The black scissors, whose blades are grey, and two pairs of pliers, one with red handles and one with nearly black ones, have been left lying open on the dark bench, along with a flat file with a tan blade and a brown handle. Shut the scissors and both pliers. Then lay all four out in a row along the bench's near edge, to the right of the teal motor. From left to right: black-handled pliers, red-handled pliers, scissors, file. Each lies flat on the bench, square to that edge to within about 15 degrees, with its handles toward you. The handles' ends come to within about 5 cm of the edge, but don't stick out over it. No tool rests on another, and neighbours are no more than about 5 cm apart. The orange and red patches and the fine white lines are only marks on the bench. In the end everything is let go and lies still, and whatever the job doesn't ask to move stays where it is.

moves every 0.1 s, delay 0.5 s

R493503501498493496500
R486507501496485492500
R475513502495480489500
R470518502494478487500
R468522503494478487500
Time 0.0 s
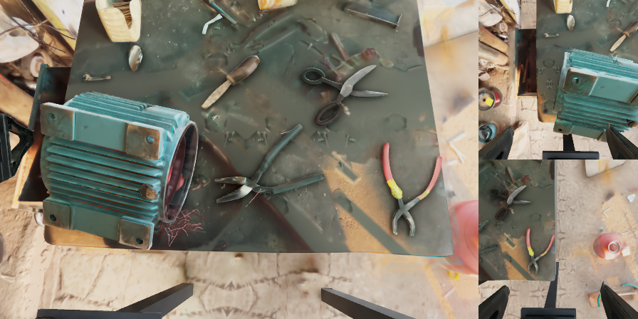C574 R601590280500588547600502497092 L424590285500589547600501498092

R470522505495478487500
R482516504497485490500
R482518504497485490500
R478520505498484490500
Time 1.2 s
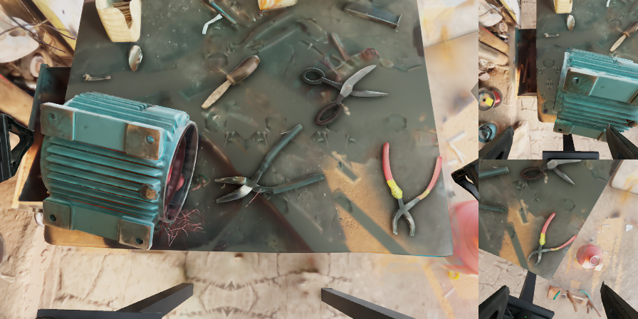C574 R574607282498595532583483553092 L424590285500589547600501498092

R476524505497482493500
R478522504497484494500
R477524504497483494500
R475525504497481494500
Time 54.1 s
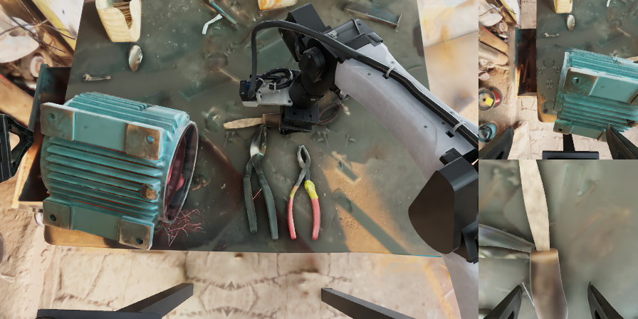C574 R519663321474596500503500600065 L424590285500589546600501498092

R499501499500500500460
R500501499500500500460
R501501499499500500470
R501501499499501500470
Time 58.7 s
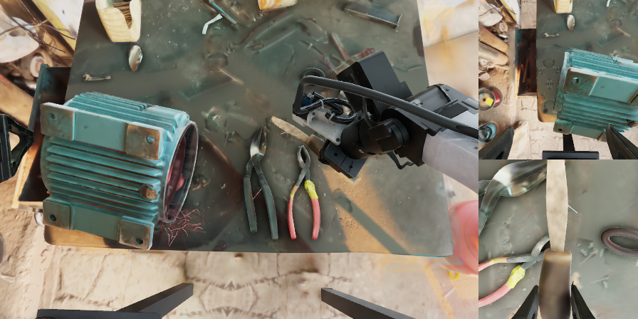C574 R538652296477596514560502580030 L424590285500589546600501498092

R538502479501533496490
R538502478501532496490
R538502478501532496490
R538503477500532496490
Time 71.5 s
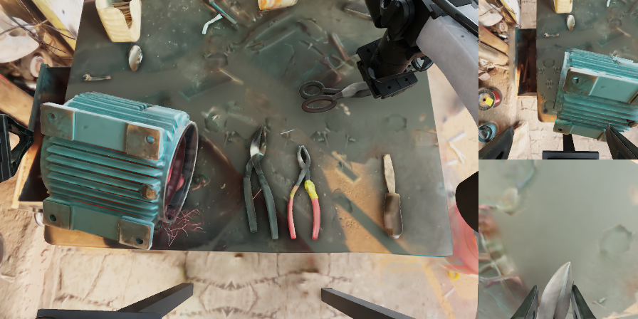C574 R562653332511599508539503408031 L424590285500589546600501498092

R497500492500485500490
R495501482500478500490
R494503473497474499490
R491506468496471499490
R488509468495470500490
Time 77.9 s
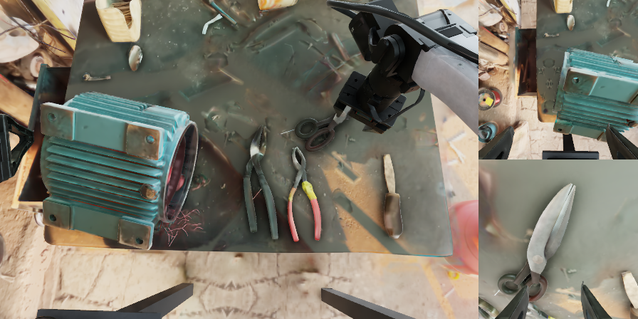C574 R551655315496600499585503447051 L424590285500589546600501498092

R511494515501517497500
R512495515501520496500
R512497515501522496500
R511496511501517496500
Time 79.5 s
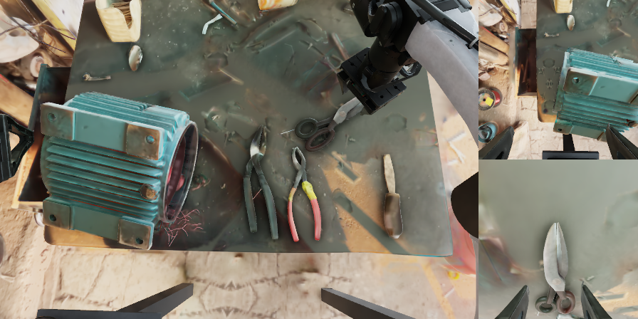C574 R553654325499600497557498418051 L424590285500589546600501498092

hold
hold
hold
hold
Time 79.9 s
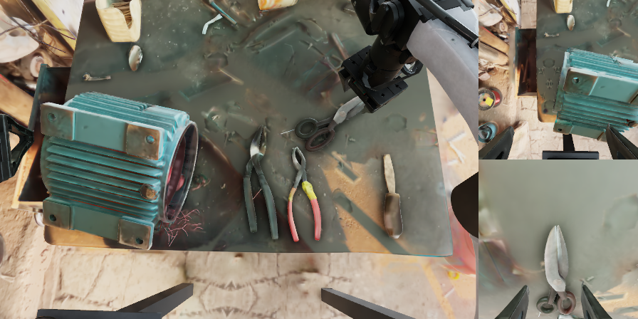C574 R554654325500600498557498418051 L424590285500589546600501498092

R499509498
R498515497
R498520494
R498514493
R498510495
R498507495
R499506496
R499506496
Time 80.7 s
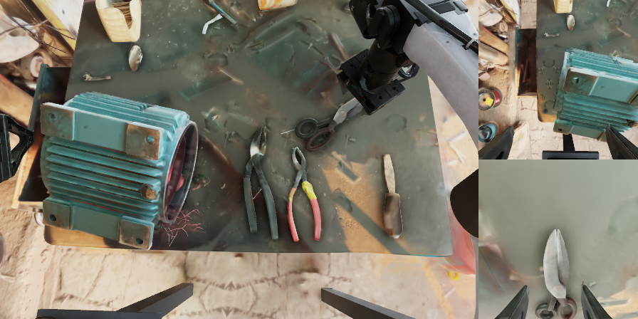C574 R554658325500600497557497418051 L424590285500589546600501498092

R498504497
R498503497
R498504497
R499503496
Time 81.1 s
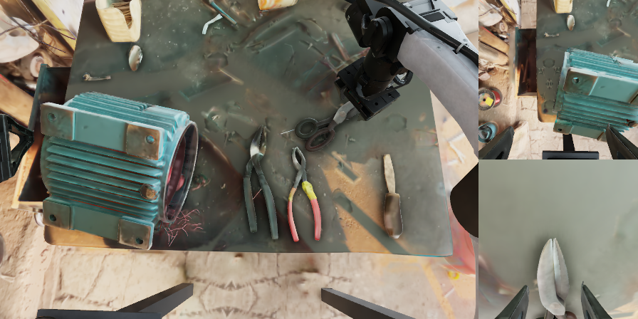C574 R554662324500600496557497418051 L424590285500589546600501498092

R499502496
R499502496
R498502496
R498502496
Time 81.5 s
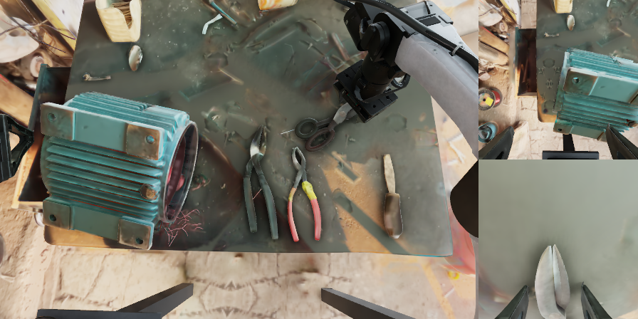C574 R554664324500600497557497418051 L424590285500589546600501498092

R498502496
R499502496
R500501496
R500501497
R500501497
R500501497
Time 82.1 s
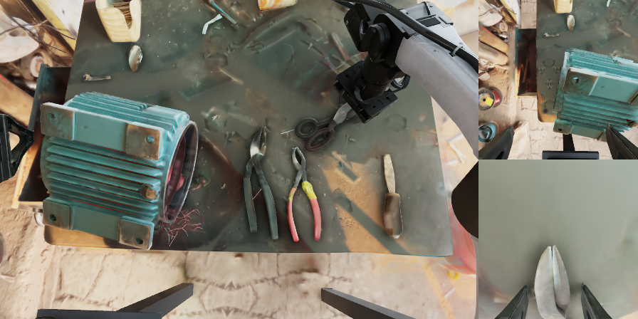C574 R554664324500600497557498418051 L424590285500589546600501498092

R500501497
R500501498
R499501498
hold
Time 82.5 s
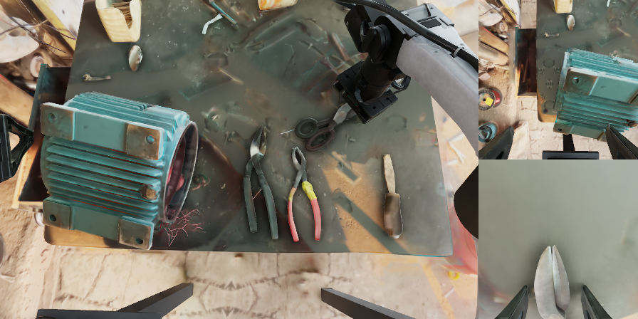C574 R554664324500600498556498417051 L424590285500589546600501498092

R499501499500500500460
R500501499500500500460
R500501498499500499470
R500501499500500499471
R500501500500500500470
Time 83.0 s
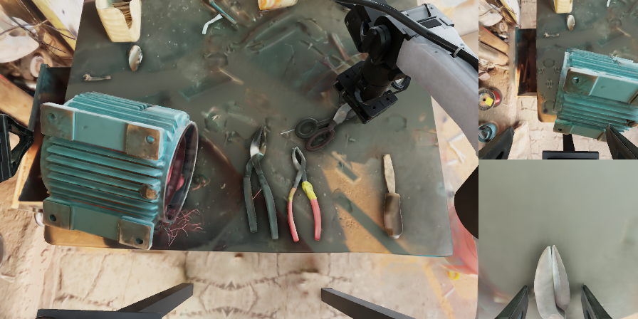C574 R554664324500600498556498417051 L424590285500589546600501498092

R499491503
R498480506
R498468505
R496458510506500502490
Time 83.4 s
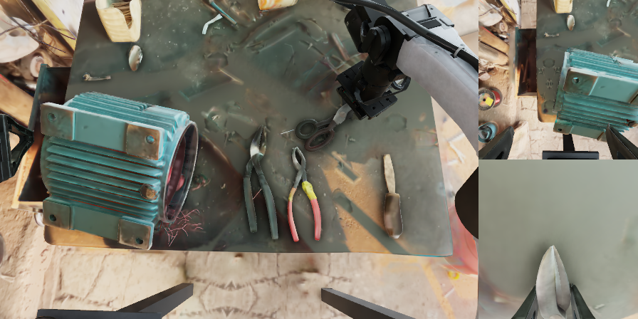C574 R554664324500600498556499417030 L424590285500589546600501498092

R496462512508500502490
R495468514509500503490
R495472515509500503490
R495472515509500503490
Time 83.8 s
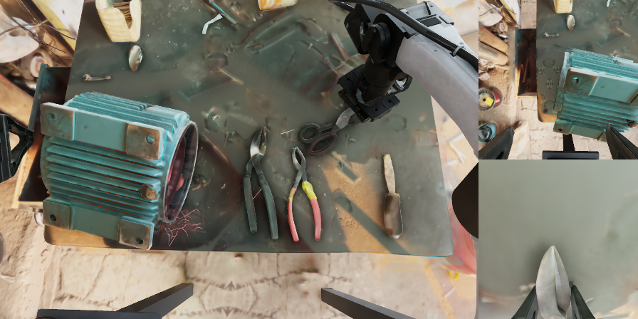C574 R555663321502600492556492417030 L424590285500589546600501498092

R494473515509500503490
R494474515509500503490
R495477512508500503490
R497482507505500502490
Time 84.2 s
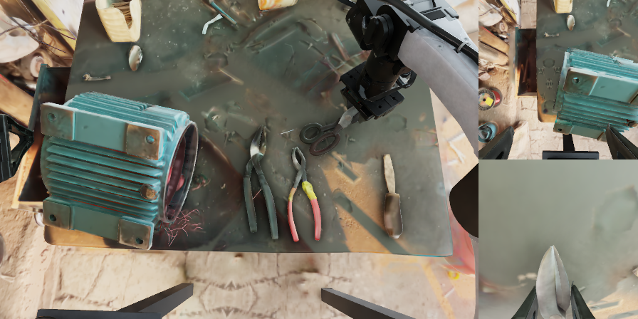C574 R555660320503599490556490418030 L424590285500589546600501498092

R498485505504500502490
R498488504503500501490
R499492502
R499497500
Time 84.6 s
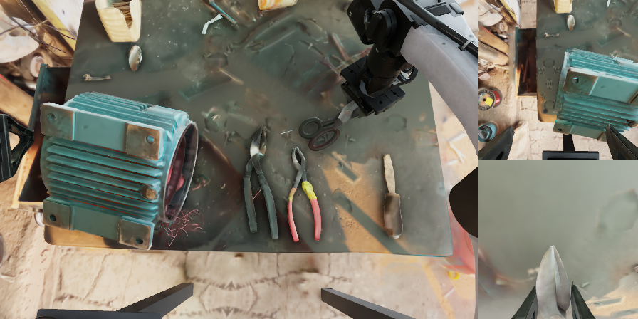C574 R555657323502600494556494417030 L424590285500589546600501498092

hold
hold
hold
hold
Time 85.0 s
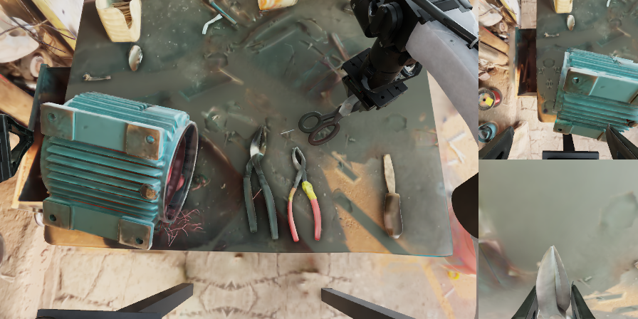C574 R554654324501600497556497417030 L424590285500589546600501498092

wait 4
R500501493500492500490
R499501487500485500490
R498501478500478500490
R497502473500475500490
R498503468499473500490
R498504467499472500490
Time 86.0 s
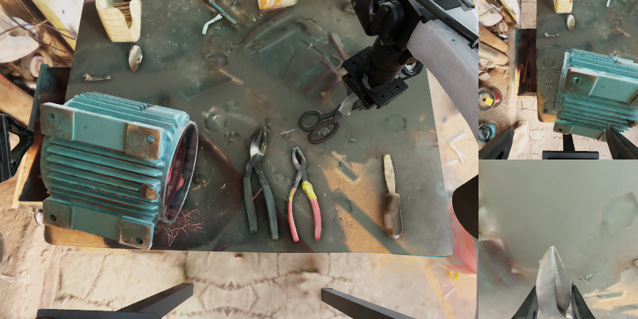C574 R554653324501600497556498417030 L424590285500589546600501498092

R499506467498472500490
R498506467498472500490
R498507467498472500490
R498507467499472500490
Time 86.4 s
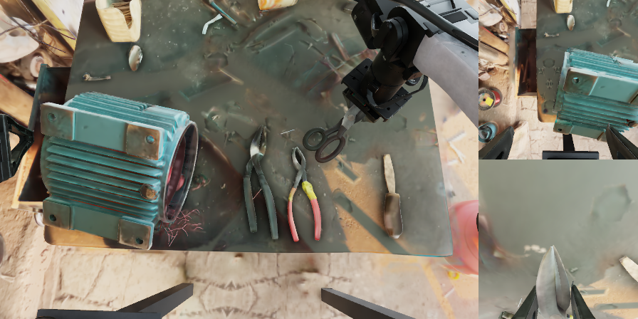C574 R553652316501600498569498428030 L424590285500589546600501498092

R498507467499472499490
R498507467499472499490
R498514473498472499490
R500521479498472499490
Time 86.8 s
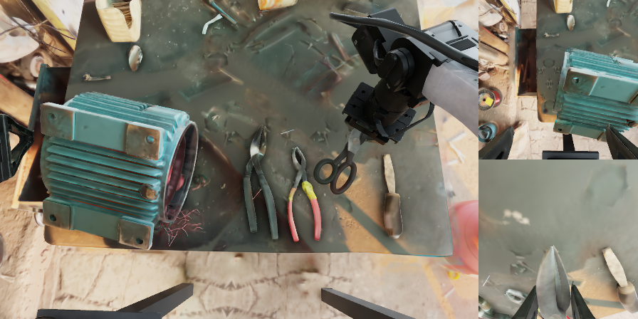C574 R553651305501600498585498448030 L424590285500589546600501498092

R501527487498480499490
R502528491497487499490
R502525495497492499490
R502523496497495499490
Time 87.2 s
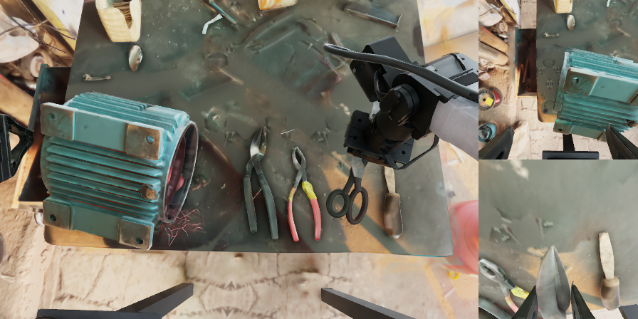C574 R552651294501600500597499474030 L424590285500589546600501498092

R503523495496496499490
R503524494496497498490
R503525495496497498490
R503526494495497498490
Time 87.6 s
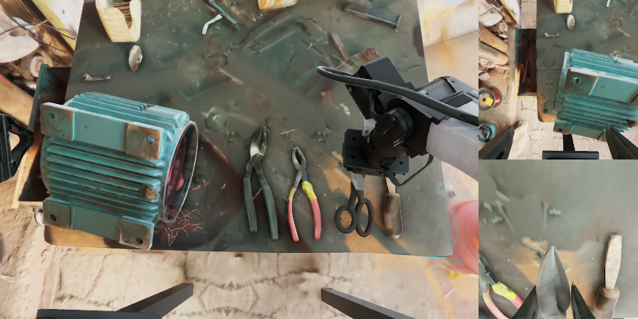C574 R552655292500600501599500488030 L424590285500589546600501498092

R503527494495497498490
R504526493495497498490
R504525493494498497490
R504523492494498497490
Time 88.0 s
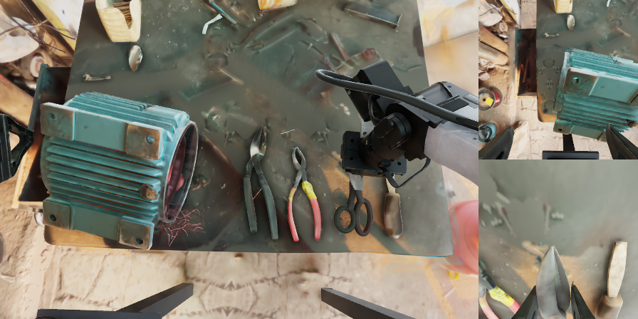C574 R552657292500600502599501489030 L424590285500589546600501498092

R504522493494498497490
R504522493494498497490
R503522493494498498490
R503519494495498498490
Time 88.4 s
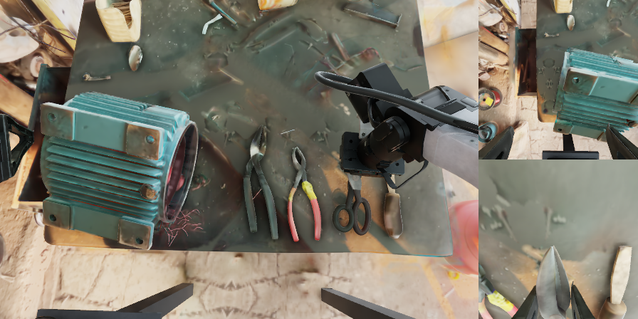C574 R551659292499600503599501490030 L424590285500589546600501498092

R502512495496498499490
R501504499
hold
hold
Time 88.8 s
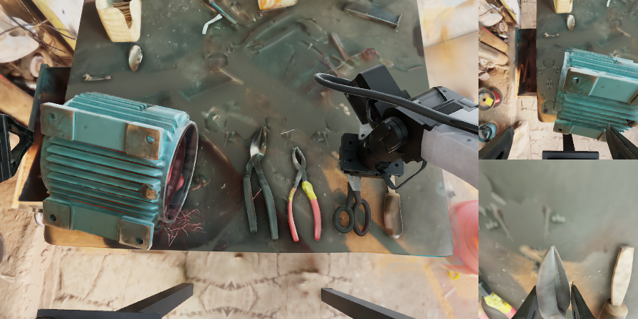C574 R552660292500600502600500490030 L424590285500589546600501498092

hold
R500500501500501500528
R500500501500501500528
R500499501500501500523
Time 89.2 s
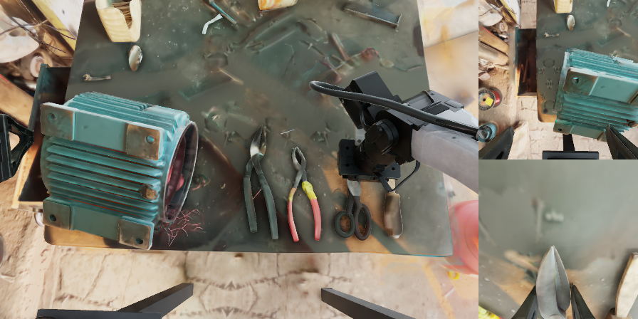C574 R552664290502600498600498492030 L424590285500589546600501498092

R500500501
hold
hold
hold
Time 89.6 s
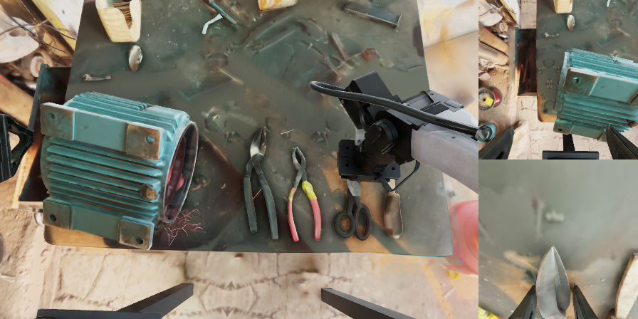C574 R552664290502600498600498492045 L424590285500589546600501498092

R497484507
R495469513
R494453514
R495446511503500501500
R494445494503500501500
R491442484505500502500
R488443473506501502535
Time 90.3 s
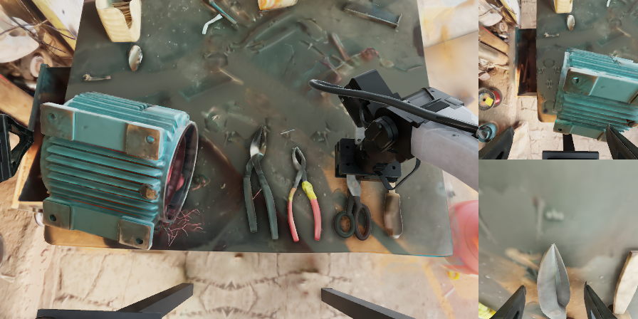C574 R552662291502600496600498492057 L424590285500589546600501498092

R485445469507501503535
R487457472506502503516
R490467475505503502500
R494479485504503502500
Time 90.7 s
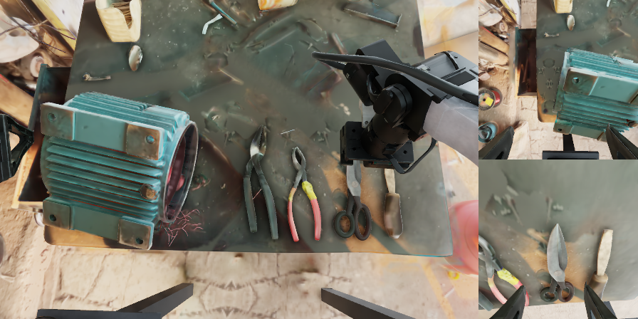C574 R551648291504600493600496493057 L424590285500589546600501498092

R498486492503503502500
R501490496503502501500
R501491496
R501491497
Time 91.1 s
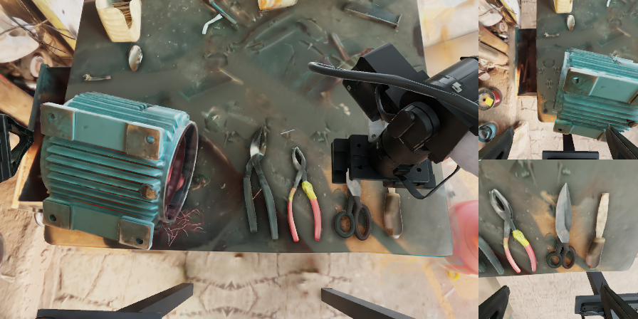C574 R547634280503600496600497495091 L424590285500589546600501498092

R501491496
R501493496
R501497497
R501501498
